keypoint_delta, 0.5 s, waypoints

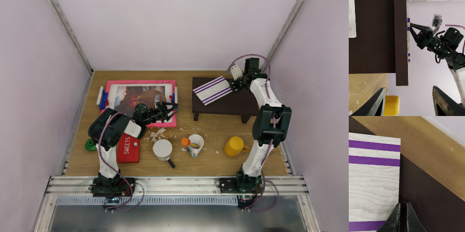R 317 795 676, -18 79 58, 84 -18 51, 0. L 6 809 527, 91 1 41, 1 -100 0, 40. Camera 950, 0 86 51, 100 0 0

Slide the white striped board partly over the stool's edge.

R445504463498505490498506490 L500500500500505501500496501
